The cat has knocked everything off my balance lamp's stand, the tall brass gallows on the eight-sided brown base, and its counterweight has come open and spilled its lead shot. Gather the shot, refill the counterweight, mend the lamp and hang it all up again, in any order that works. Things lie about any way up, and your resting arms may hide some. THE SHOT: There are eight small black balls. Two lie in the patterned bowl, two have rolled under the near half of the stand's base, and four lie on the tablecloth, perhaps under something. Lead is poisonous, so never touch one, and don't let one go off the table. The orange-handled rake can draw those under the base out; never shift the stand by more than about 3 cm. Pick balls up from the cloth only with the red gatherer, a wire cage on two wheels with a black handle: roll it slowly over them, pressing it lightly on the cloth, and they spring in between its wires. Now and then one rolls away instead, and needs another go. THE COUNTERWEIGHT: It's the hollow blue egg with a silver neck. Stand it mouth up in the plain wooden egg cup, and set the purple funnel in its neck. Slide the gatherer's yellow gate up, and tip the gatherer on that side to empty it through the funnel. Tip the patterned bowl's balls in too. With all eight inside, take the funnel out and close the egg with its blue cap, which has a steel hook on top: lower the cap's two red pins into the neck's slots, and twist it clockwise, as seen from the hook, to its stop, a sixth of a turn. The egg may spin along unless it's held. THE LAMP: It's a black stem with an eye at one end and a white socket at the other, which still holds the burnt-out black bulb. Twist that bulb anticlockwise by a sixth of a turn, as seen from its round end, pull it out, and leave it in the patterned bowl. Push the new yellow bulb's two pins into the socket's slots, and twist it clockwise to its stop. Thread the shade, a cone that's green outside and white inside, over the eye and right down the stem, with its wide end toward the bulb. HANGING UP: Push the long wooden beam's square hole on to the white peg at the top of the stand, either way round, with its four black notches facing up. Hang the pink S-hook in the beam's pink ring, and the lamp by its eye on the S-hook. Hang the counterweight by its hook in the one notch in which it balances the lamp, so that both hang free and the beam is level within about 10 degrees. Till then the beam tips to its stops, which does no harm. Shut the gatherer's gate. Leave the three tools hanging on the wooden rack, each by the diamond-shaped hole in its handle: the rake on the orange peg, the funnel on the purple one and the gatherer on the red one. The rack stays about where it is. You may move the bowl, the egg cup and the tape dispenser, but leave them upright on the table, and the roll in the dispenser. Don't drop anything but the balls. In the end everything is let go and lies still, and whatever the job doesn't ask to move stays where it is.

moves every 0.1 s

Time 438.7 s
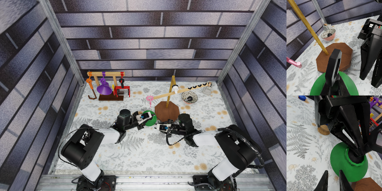C550 R518697350412534534516453587022 L512688361586523546536538415013

R522488484500499499510
R513497488498499499505
R507504489497499498500
R504506490496499498500
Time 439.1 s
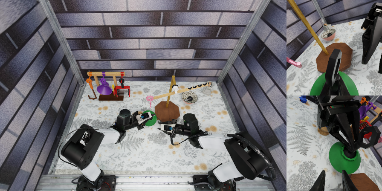C550 R522694348412533534515451586029 L512688361586523546536538415013

R503505492497499499500
R503504493
R503503493
R502502495
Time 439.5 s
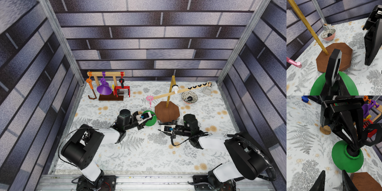C550 R522695347412534533514453587029 L512688361586523546536538415013

R501500497
hold
hold
hold
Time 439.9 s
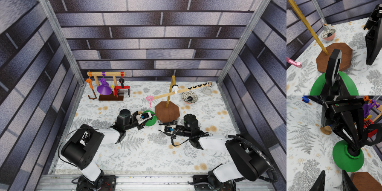C550 R522695346412535533514453587029 L512688361586523546536538415013

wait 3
L501501498490502496490
L503502497481504491490
L502500499475505486490
L501497502472505483490
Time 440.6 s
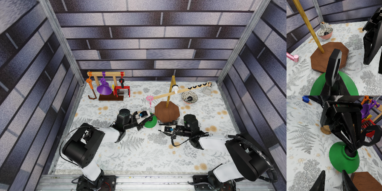C550 R522695346412535533514453587029 L512690361588524541536521409013

L501493503477504485490
L502489504484503488490
L504487502491503491490
L504488502496502494490
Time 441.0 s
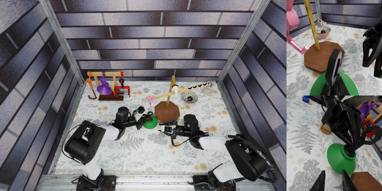C550 R522695346412535533514453587029 L511690362590523536536502407013

L503490502499502495490
L503491503500501496490
L502491503501501497490
L502491503
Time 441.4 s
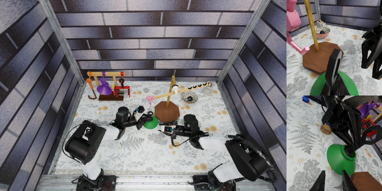C550 R522695346412535533514453587029 L512690362591522535536499407013

L502491503
L501494502
L501497501
hold
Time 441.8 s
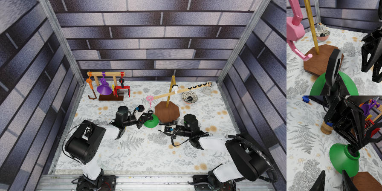C550 R522695346412535533514453587029 L512688362592520535535500406013

hold
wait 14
L500500505
L500499509500499500490
L500499509
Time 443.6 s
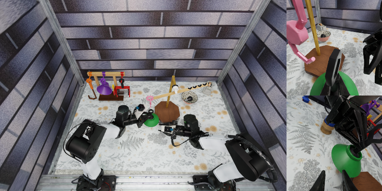C550 R522695346412535533514453587029 L512687364592519535536501407013

L499501508499498500490
L499503508
L499504508
L499503508
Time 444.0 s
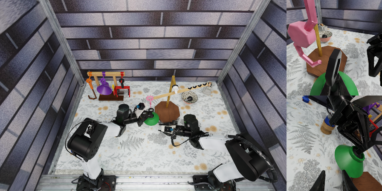C550 R522695346412535533514453587029 L513688366591519536536501407013

L498502508499498500490
L498502507
L498502506
L498501504
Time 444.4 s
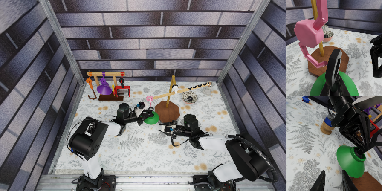C550 R522695346412535533514453587029 L513688368591519536537501407013

L499500503
L499500502
L498501502
L498501502
L498501501
L499501501
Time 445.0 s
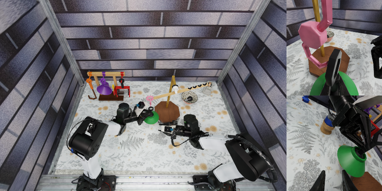C550 R522695346412534533514453587029 L513688368591519536537500407013

hold
hold
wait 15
L500500501499501500490
L500501503499502500490
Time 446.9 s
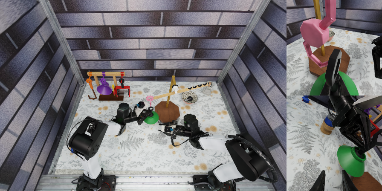C550 R522695346412534533514453587029 L512688369591520537538500407013

L500500506
L500501507
L500502503500502500490
L500504502
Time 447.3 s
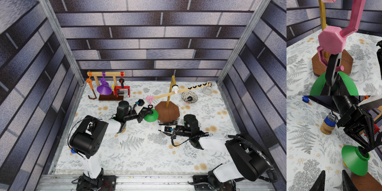C550 R522695346412534533514453587029 L512687372591519538538499408013

L500505502
L501505505
L501503506
L501502503
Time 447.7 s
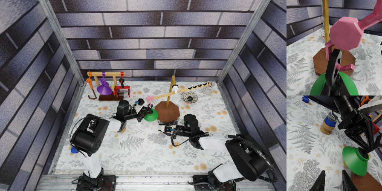C550 R522695346412534533514453587029 L512689374590520538539499408013

hold
L502501497
L502500497
L502500497
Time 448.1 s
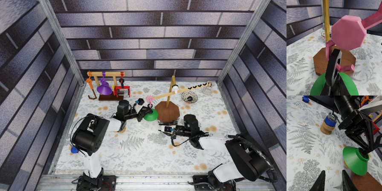C550 R522695346412534533514453587029 L512689374591520537538498408013

L501500497
L501500498
hold
hold
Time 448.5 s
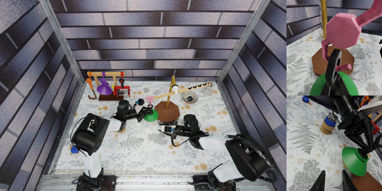C550 R522695346412534533514453587029 L512689374591520536537499407013

hold
hold
hold
hold
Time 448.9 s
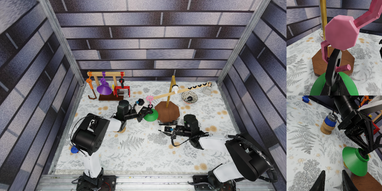C550 R522695346412534533514453587030 L512689374591519536536499407013

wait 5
L498506498499500500508
L497511495
L497511495
L497511495
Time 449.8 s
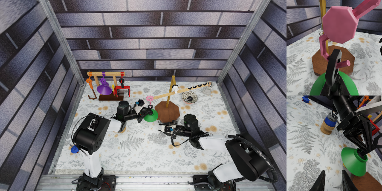C550 R522695346412534533514453587030 L512690373591519536536500407014

L498507497498500501536
L498504497499500501536
L498506497498500501520
L498506497
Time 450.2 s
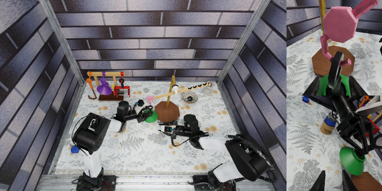C550 R522695346412534533514453587030 L512690373592518536536501407049

L498506497
L498506497497500501500
R490499501499504502500 L498506497
R480499501497508505500 L499504498
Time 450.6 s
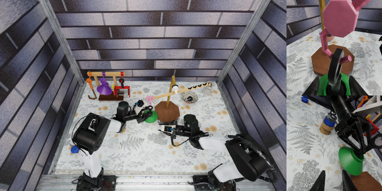C550 R521694346412533534516454587030 L512691373591519536536500407049

R465498500496510510508 L499503498
R455499499494511513508
R450498502492511516520 L489497493
R447492505491512520516 L479492487500502500500
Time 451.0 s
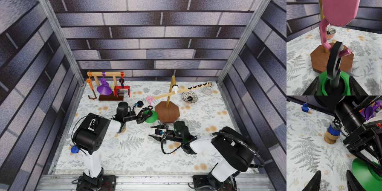C550 R506698341410529534522463590048 L510693372591521535537497407049

R442489513490512524528 L464487483500500500500
R438488517489511527520 L457482482500499499500
R441494522488509527526 L454486484494493499500
R446498523487507526516 L455492486488488499500
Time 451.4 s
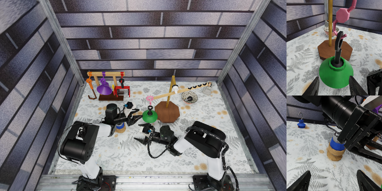C550 R486701343408515536533481592082 L494689368589521541543495410049

R457500526489505523510 L447496487481481499500
R466501526490504521500 L438498487476475499500
R478502522493504515500 L430499487474470500500
R486503517495503510500 L428503486472467501500
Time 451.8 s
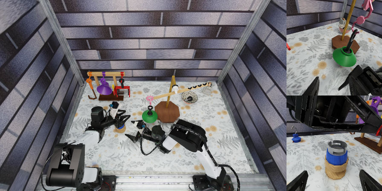C550 R476703350407503537537496593088 L474683364576528558564482425049

R493502511497503506500 L430505483472467502500
R497501508499503504500 L432507480471466502500
R499503506499502502500 L435508473471466503500
R500505506 L437504468472466503500
